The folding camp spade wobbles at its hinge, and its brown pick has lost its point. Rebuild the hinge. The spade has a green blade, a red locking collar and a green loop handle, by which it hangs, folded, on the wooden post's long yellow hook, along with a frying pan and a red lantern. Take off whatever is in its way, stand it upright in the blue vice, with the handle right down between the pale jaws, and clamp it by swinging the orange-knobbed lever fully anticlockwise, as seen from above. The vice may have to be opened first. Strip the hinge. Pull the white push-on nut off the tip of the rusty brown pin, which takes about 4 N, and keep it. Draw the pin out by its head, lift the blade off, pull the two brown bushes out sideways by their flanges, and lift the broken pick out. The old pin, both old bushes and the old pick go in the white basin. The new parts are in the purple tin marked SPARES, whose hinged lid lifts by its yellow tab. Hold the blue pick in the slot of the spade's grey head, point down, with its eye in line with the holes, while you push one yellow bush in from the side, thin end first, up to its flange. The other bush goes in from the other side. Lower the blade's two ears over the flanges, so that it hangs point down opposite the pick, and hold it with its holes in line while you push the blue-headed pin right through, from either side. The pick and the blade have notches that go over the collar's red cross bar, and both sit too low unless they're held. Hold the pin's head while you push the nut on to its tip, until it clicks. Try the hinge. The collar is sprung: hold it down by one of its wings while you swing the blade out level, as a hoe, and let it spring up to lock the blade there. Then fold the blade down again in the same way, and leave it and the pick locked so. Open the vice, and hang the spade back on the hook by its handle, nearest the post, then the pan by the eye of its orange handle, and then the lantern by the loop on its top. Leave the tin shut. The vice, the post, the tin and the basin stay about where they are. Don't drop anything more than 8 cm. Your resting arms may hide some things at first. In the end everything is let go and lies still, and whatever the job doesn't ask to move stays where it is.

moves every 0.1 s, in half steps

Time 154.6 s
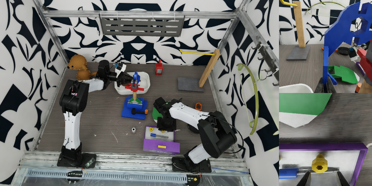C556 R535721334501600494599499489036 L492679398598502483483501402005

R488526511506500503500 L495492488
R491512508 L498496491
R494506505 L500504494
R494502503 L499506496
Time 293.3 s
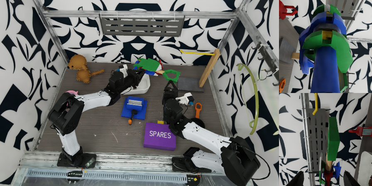C556 R538661375512501599501600499055 L505664402573503568502400503012

hold
hold
hold
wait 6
R496504522503494503500
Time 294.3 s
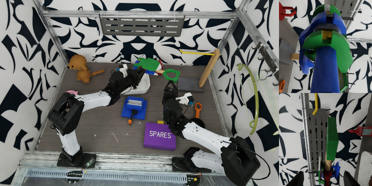C556 R538661376512501599501600499055 L505663402573503568502400502012

R493506546504486507500
R499512565502486509500
R503512570502486509500
R500502557504490507500
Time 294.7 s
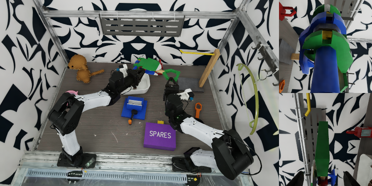C556 R540665383510503599500600497055 L505663402573503568502400502012

R499496547505494506500
R494492532505496506500
R499490523504498504500
R499492514
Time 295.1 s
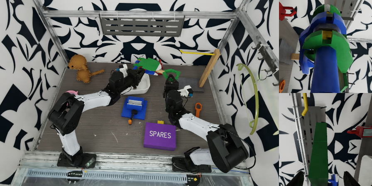C556 R540665389508504600498600497055 L505664402573503568502400502012

R501494510
R500498506
R500498506
R501498507
R501498507
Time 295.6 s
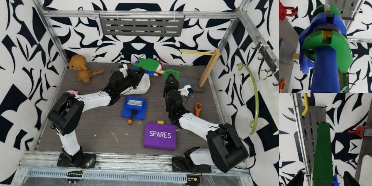C556 R540665390507503600498600497055 L505664402573503568502400502012

R501498504
R500496503
R500494500
R500498500
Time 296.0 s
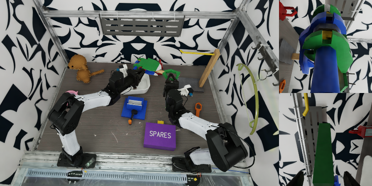C556 R540665390507502600497600498055 L505664402573503568502400502012

hold
hold
hold
hold
R500502500500500500460
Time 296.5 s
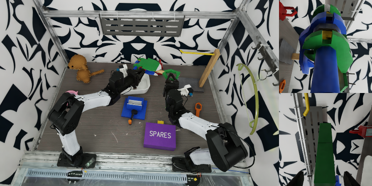C556 R540664390507502600497600498045 L505664402573503568502400502012

R500502500500500500460
R500502500500500500464
R500500500500500500483
R500500500500500500484
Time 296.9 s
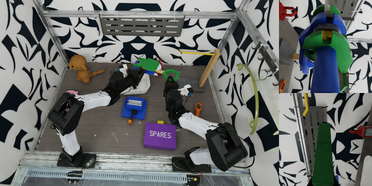C556 R540665390507502600497600498016 L505664402573503568502400502012

R500500500500500500484
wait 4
L500500500500500500517
L500500500500500500517
L500500500500500500514
R500494500 L500504500
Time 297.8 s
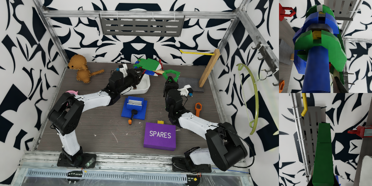C556 R540666390508503600497600497016 L505663402573502569502400502027

R500494500 L500504500
R500494500 L501504499
R500494500 L500504500
R500494500 L500504500
R500494500 L473500470503504503500
R500494500 L448498442506506503500
R500494500 L435490437525514513500
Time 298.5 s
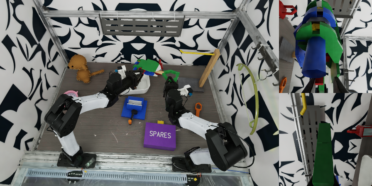C556 R539666390505504600498600496016 L502663397574502567503400500028

R501492499 L433478455543518523500
R509484516494500476490 L444472486561520532500
R507464532490492456490 L455516500557520545500
R507420547494486449490 L464558511550520555500
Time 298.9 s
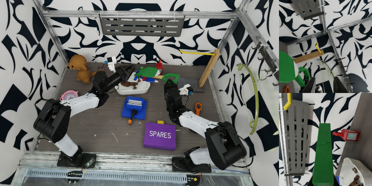C556 R542673392506518598520596481016 L491647396579483559509408461028

R500382557503482452490 L469570517545522556500
R493368558511480461490 L472568523545522556500
R490372552512480465490 L472568525544522555500
R490392549509480462490 L472568525543522553500
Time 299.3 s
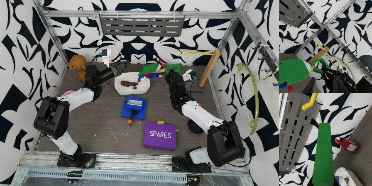C556 R544662401505522597545586478016 L484643399586481547523432430028

R492408545505480458490 L472572528541522552500
R493420544502480455490 L470574532538520552500
R496424544503480452490 L468580534534520553500
R496426544504480448490 L466582534531520553500
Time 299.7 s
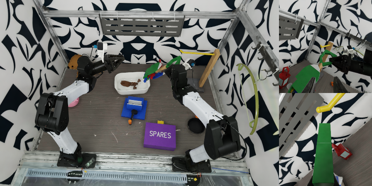C556 R545660407503528596566572476016 L478639402592483535528465411028

R498428545504480445490 L464584535529520550500
R499432544504478442490 L461574543523516544500
R500436545503478441490 L458564552518512538500
R502442544504480442490 L471572542497506527500
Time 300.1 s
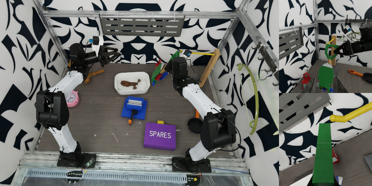C556 R547659414504536593588542480016 L471632408596492525526509404028

R502446541504482445490 L486586529478504517500
R501452540504482445490 L499602517463504512500
R501452540503482444490 L502600520459502508500
R501448543506484449490 L500594521457500506500
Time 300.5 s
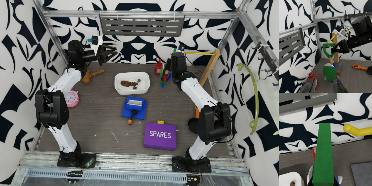C556 R548661420506541591598514487016 L470633408597495523524516404028

R502442544507488456490 L500592521456500505500
R504440531511492471490 L499584520457498503500
R503438519515496484490 L499566511464498502500
R504438507516500491490 L498544504473498503500
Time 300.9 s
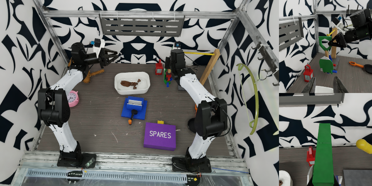C556 R548661424507543590600500492016 L470642410597499524524504403028

R503438506516500497490 L497524503482498500500
R501438507517502498490 L499512501487498501500
R501436507518502500490 L499506501493498501500
R501440507517502501490
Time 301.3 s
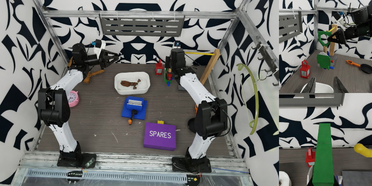C556 R548659424508542591600499492016 L470645410597501524524498403028

R501452504514500501490
R499466501511500501490 L499494501
R497476500510500502490 L499494501
R499482499507500502490 L499492501
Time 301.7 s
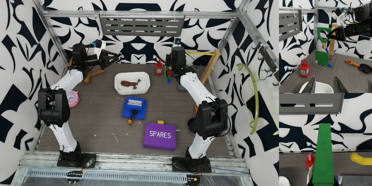C556 R548656425508538592600499491016 L470645410597502524524496403028

R497484497 L499492501
R499490496 L499492501
R499492496 L500494500
R500494494 L500494500
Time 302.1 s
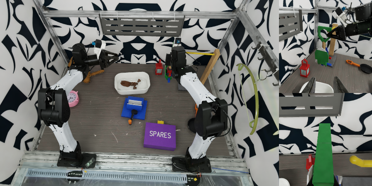C556 R548655426508537593600499491016 L470645410597502524524496403028

R499494496 L500494500
R499496496 L500494500
L500494497
R499506499 L501494499
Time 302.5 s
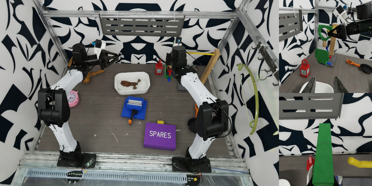C556 R548653425508535593600499491016 L470645410597502524524497403028

R500508500 L500494500
R500508500 L500494500
R500508500 L500494500
R497508500 L500496500
R499508499
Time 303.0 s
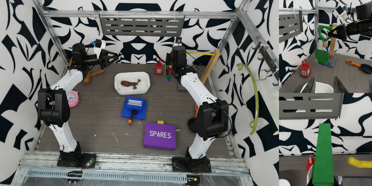C556 R548653425508535593600499491016 L470644410597501524524497403028

R500508500
R500508500
R499504501
R497504500
hold
R506500500501498501490
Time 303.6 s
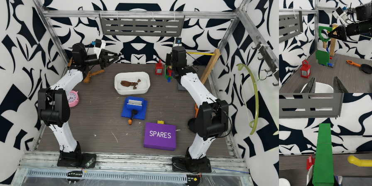C556 R548654425508536593600499491016 L470644410597501524524498403028

R514496501504498502490
R518492500
R528486499507498502490
R538482498507498502490
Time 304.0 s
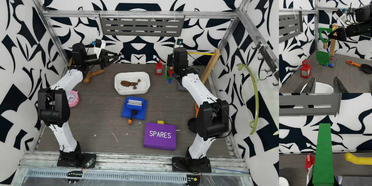C556 R551656425507536593600500492016 L470644410597501524524498403028

R544480495507498502490
R550482496506496500490
R551486494506496500490
R553492496504494499490
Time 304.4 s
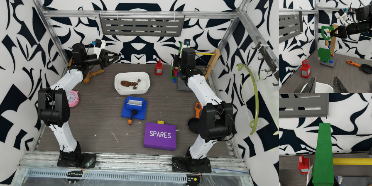C556 R560655424508535593600501491016 L470644410597501524524498403028

R553498496504494499490
R560498495504492499490
R566494492503492500490
R573490491506492500490
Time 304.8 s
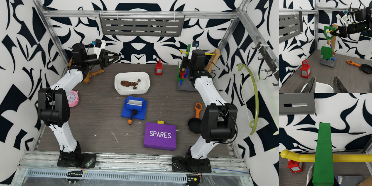C556 R572657423508536593600501491016 L470644410597501524524498403028

R574486493506492500490
R573486491506492500490
R564486493506490500490
R537486496506490500490
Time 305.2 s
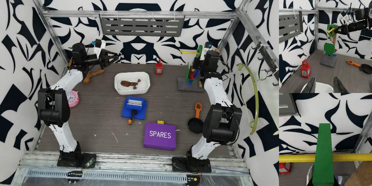C556 R587657421510536593599501488016 L470644410597501524524498403028

R528494499506490500490
R523498501506492500490
R524502500504492502490
R520502501503494500490
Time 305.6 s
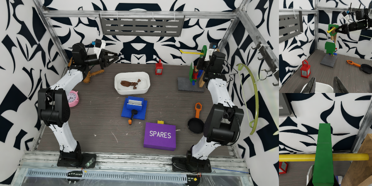C556 R592657420510534593599502489016 L470644410597501524524498403028

R518508502
R512514505
R508518506503494500490
R505518506
